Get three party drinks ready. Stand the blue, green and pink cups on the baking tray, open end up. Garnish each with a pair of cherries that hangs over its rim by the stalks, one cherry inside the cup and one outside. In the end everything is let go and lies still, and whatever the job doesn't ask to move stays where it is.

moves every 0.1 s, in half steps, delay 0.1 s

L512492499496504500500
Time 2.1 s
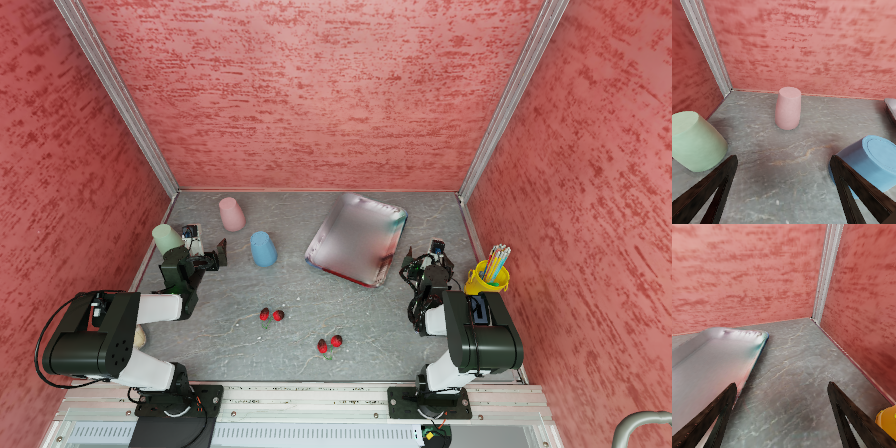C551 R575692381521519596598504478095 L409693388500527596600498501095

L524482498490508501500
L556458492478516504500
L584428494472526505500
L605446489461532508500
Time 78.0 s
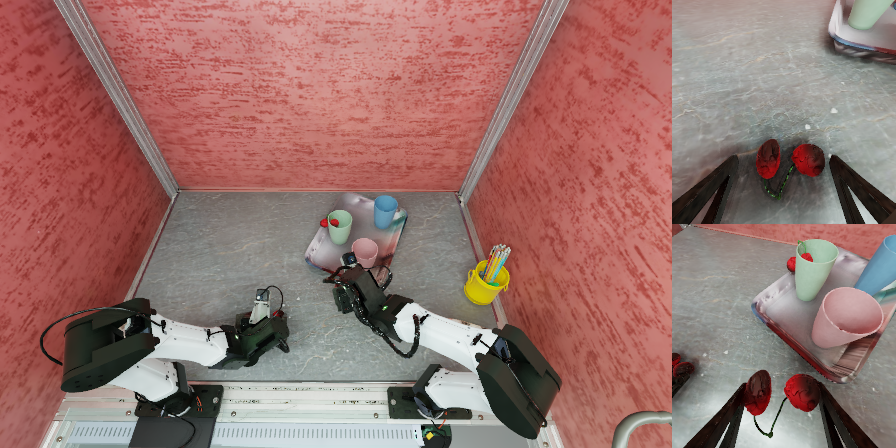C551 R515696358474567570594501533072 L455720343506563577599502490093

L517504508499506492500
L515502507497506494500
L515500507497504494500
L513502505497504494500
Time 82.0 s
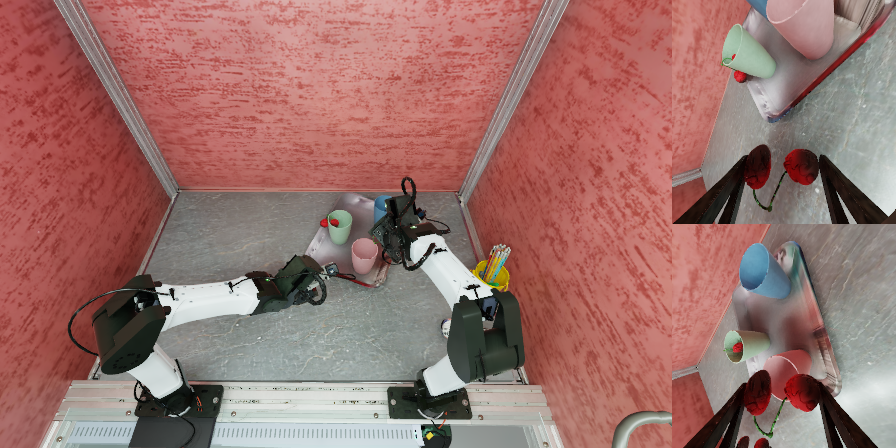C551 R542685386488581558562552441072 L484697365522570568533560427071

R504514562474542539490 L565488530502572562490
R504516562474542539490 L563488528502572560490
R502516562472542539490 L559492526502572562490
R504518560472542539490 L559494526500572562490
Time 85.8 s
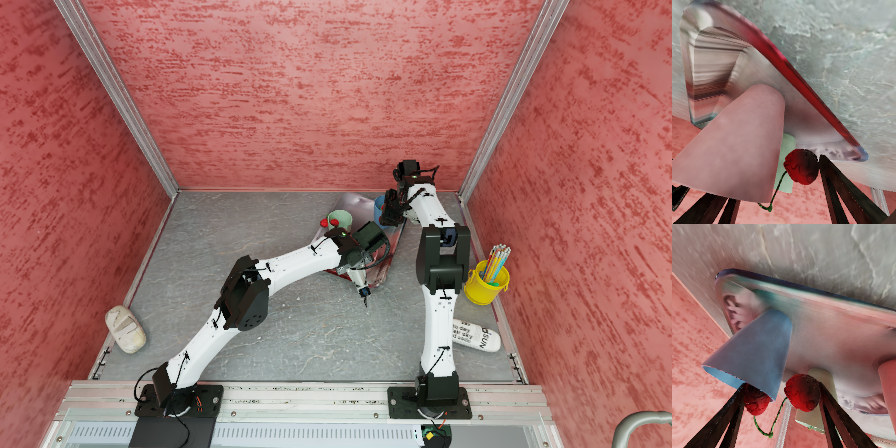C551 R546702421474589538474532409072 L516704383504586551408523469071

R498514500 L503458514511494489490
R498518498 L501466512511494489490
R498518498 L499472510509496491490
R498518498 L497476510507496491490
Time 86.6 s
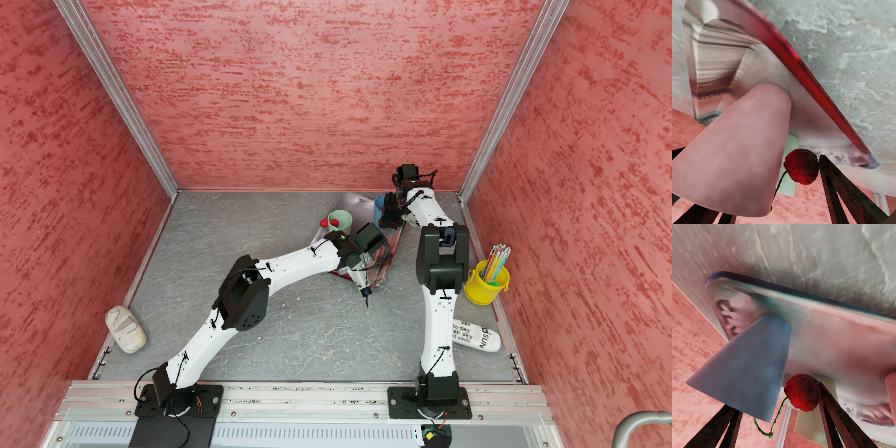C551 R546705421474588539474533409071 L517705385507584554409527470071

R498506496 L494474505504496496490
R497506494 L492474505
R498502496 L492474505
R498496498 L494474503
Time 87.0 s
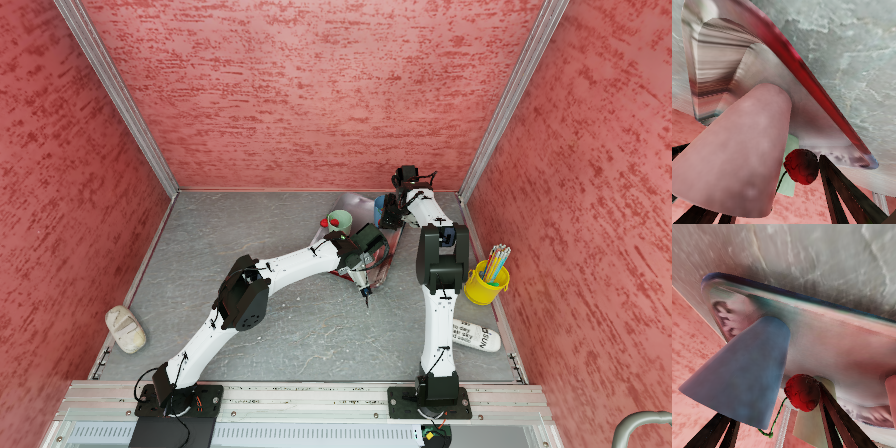C551 R546707421474588539474533409071 L517705385507584554409527469071

R498492500 L498476502
R500494498 L498486502
R500494498 L498496502
R500494498
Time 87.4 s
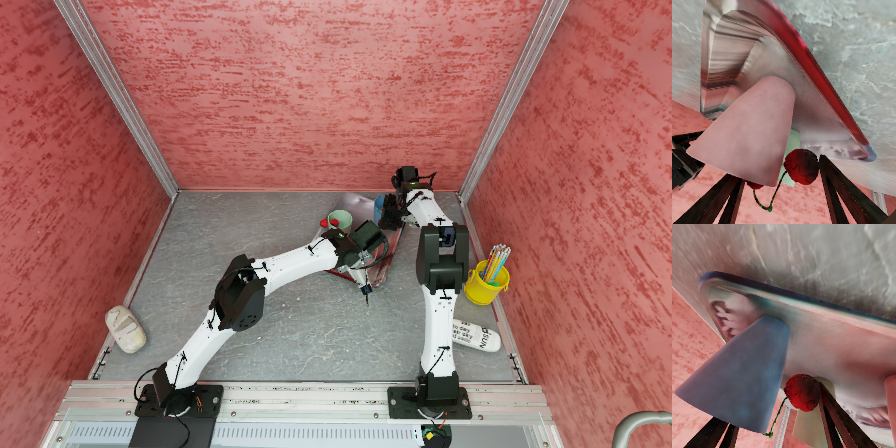C551 R546707421473588539475533409071 L517702385508583555410529469071

R500492498
R500494496
R500494498
R500492498
R500492500
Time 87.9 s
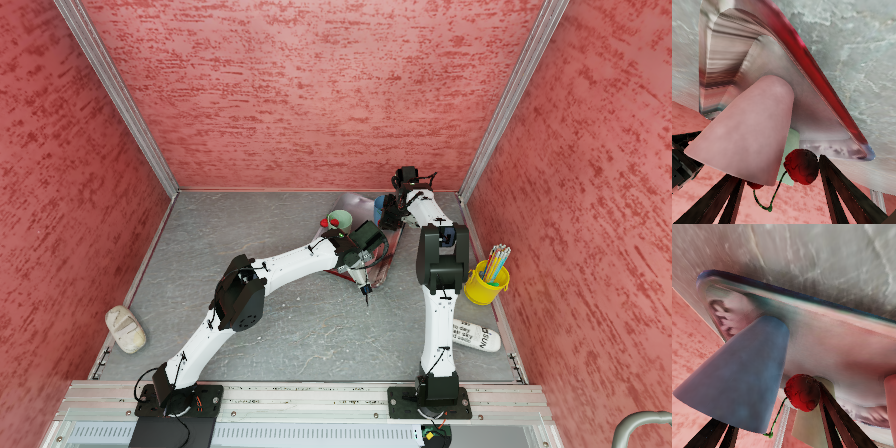C551 R545707421473588539475533409071 L516702385508583555410529469071

R502494500
R502494500
R500494502
R500494502
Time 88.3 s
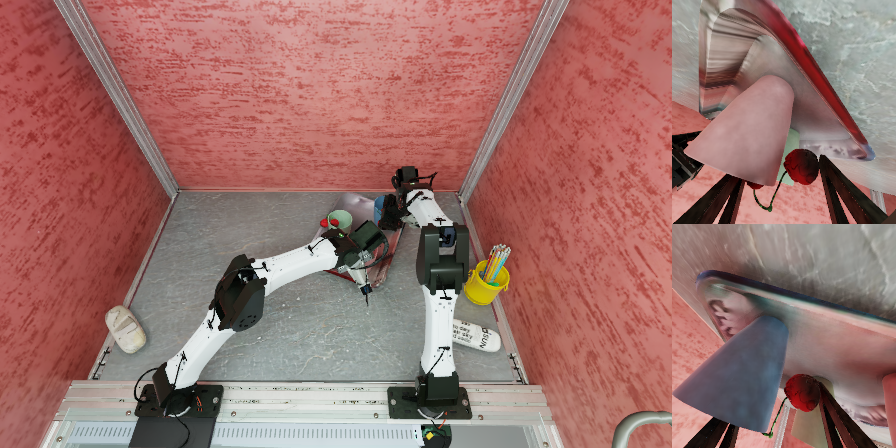C551 R545707421473588539475533409071 L516702385508583555410529469071

R500496502
hold
hold
hold
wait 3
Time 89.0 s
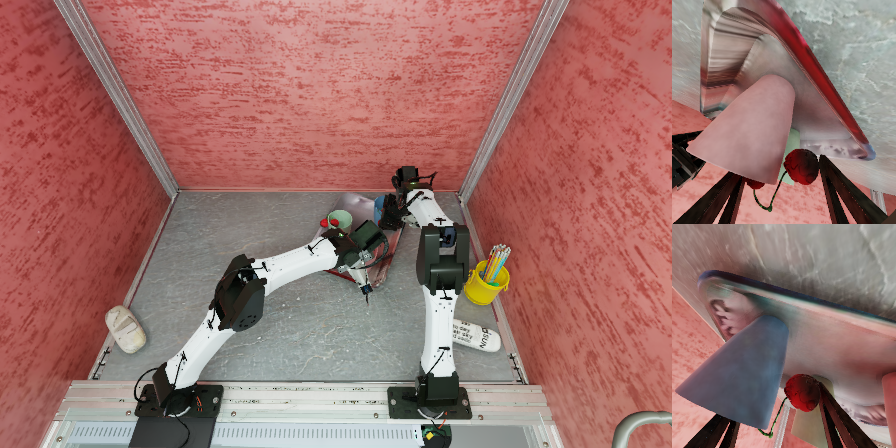C551 R546707421473588539475533409071 L517701385508583555410529469071

R500496502
R500498502500500500524 L500504500500500502524
R500498502500500500524 L500504500500500502524
R500498502500500500516 L500504500500500502516
L498508500
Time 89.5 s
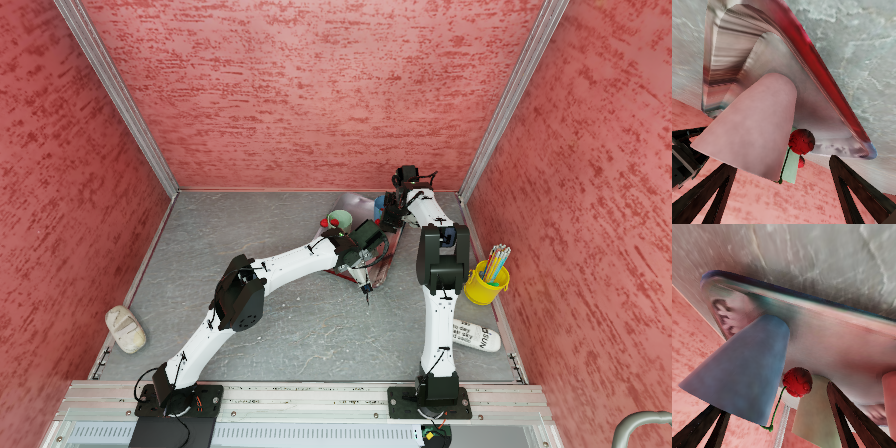C551 R546706421474588539475533409093 L517700385508583556410530469093

L498510498
L498510498
L498510498
L498508500
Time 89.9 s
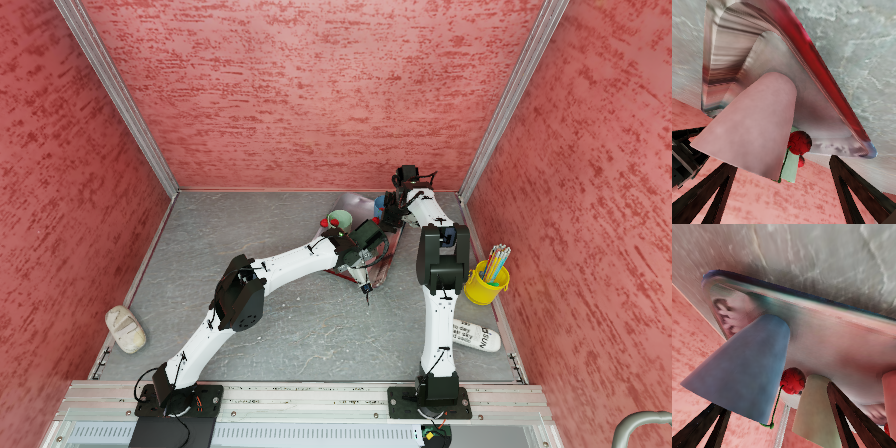C551 R546706421474588539475533409094 L517700385508583556410530469093

L498510500
L500508498
R500498498 L500488496
R501492494 L500468496496500500500
R505472489 L497438488
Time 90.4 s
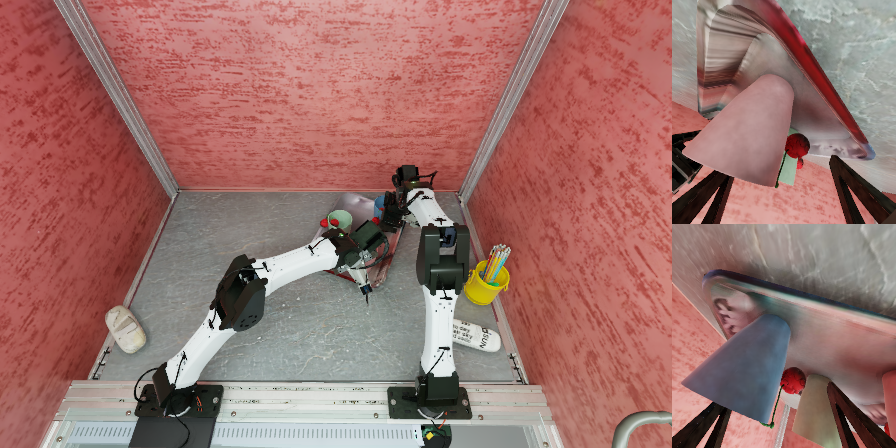C551 R546706421474588539475533409094 L516701385507583555409528469093

R507452485 L496420478
R508430483 L478416458
R512416483 L464412445
R514412480 L430420427
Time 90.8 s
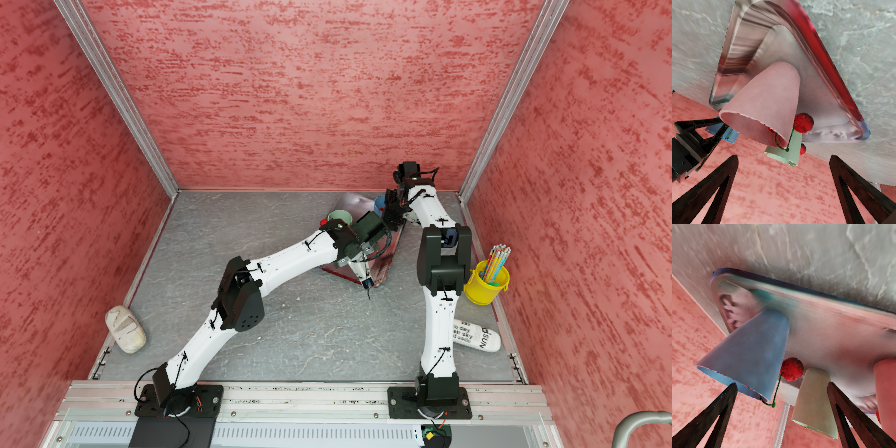C551 R546702420474589538475532409094 L517692384507583555410529468093

R516416478 L401416417
R512422479 L390422421503498494500
R508426479 L407424437509498485500
R504448480492500501500 L442442460510498483500
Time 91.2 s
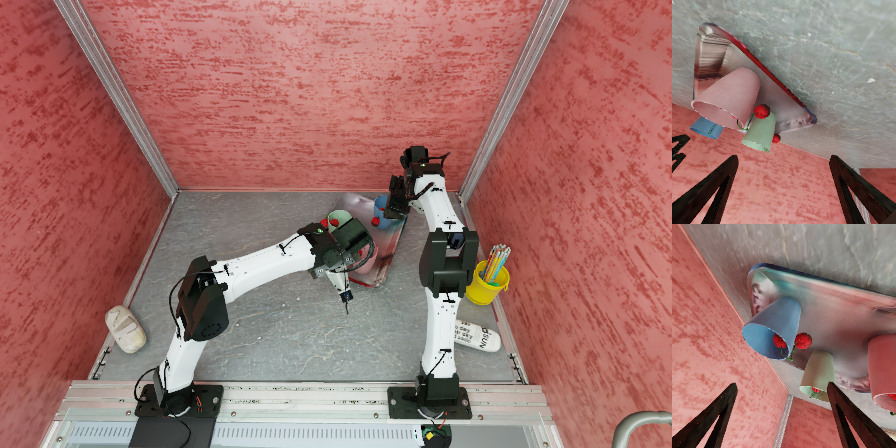C551 R547684419474587543475537410094 L500685370502586551408521468093

R504482481488500501500 L463462472509498487500
R504526481482500502500 L489472487507498487500
R505548485482500502500 L497480494505498489500
R503552492484500502500 L502478496505500489500
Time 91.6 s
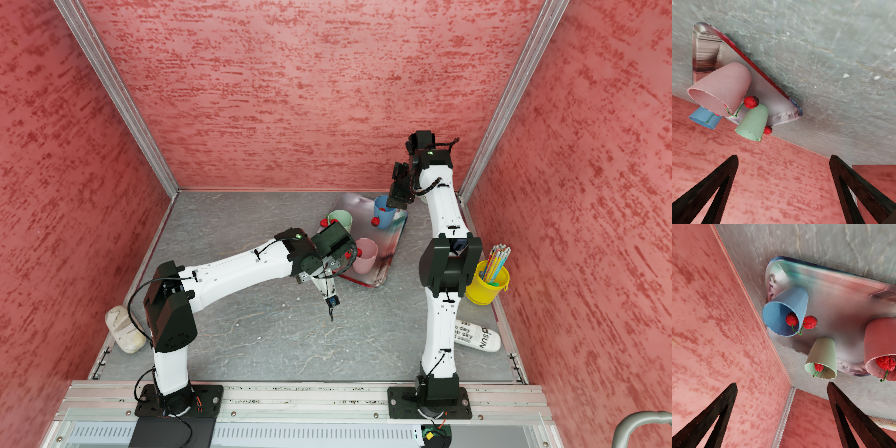C551 R547672418474585546475540412094 L493682366503585552408524467093

R504550498486500501500 L502476496505500489500
R504546498488498501500 L499476494505500491500
R504544500488498501500 L499474494505500491500
R502540500490498501500 L500476496503500492500
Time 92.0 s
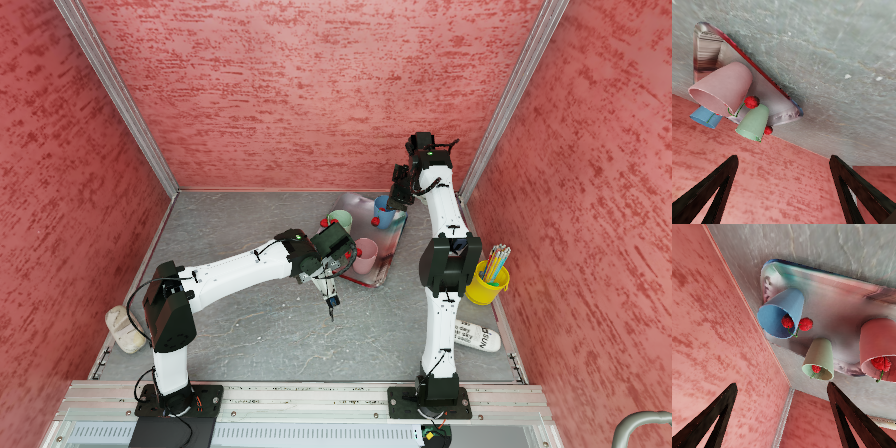C551 R548674417474586543475537411094 L493682366504585553409525467093

R500532500492500501500 L502482498503500494500
R498516498 L502494500
L500504500
R496496502 L500506498
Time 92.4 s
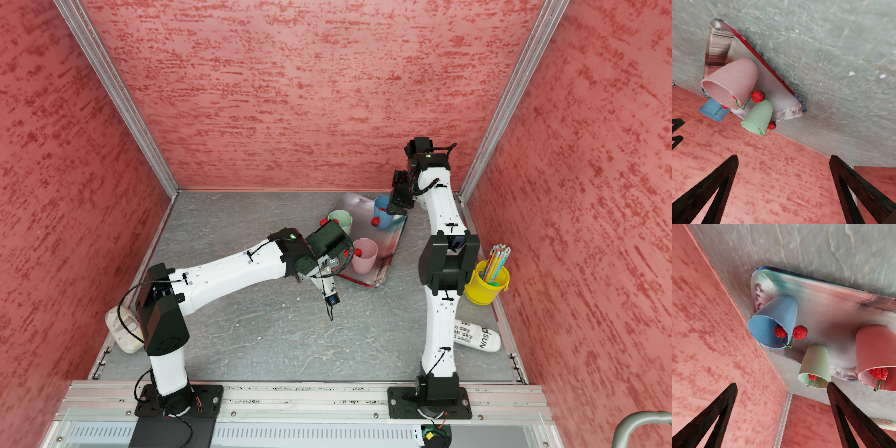C551 R549679417474588539475533409094 L493678365508583555410529468093

R496494502 L500504498
R496494502
R498494502
R498494502
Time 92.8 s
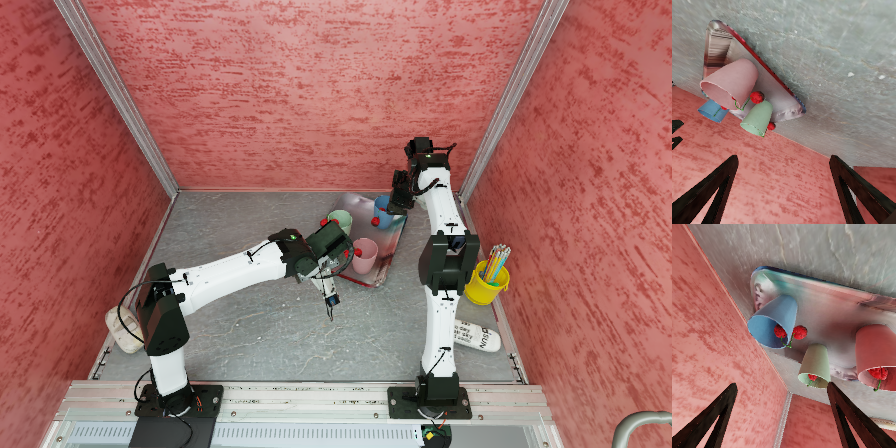C551 R548679417474588539475533409094 L493678365507583555410529468093

R498496502
R498496502
R498496502
R500496502
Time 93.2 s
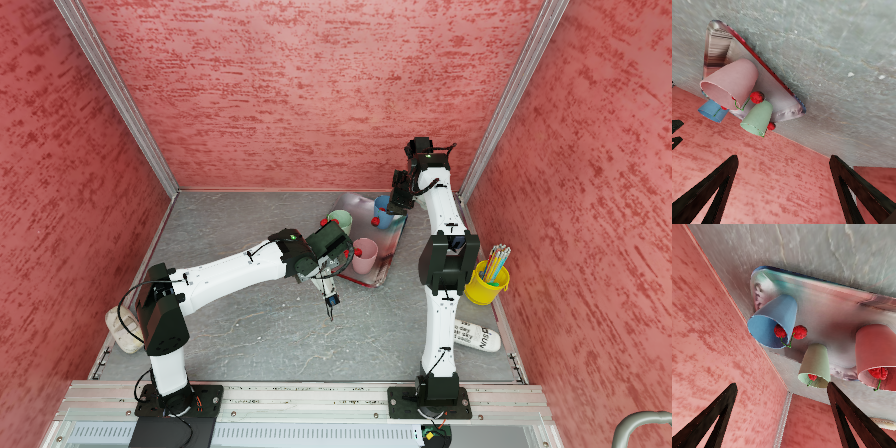C551 R548679417474588539475533409094 L493678365507583555410529468093

R500496502
R500496502
R498496502
hold
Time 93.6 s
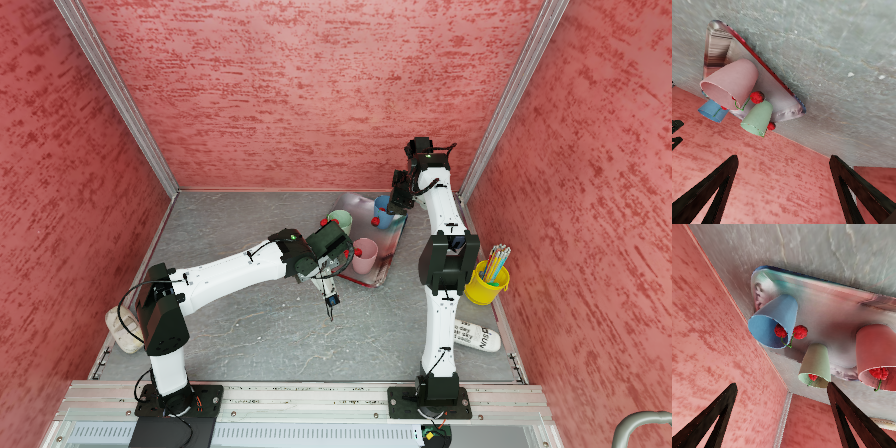C551 R548679417474588539475533409094 L493678365507583555410529468093

hold
R502496500
hold
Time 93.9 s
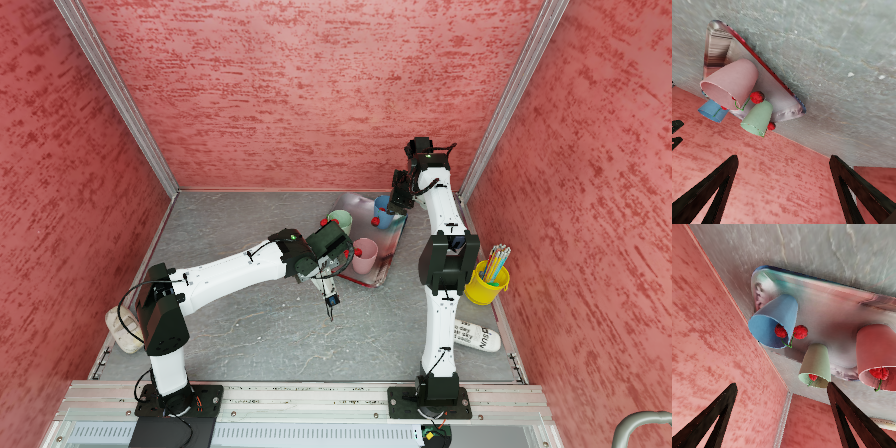C551 R548679417474588539475533409094 L493678365507583555410529468093

done
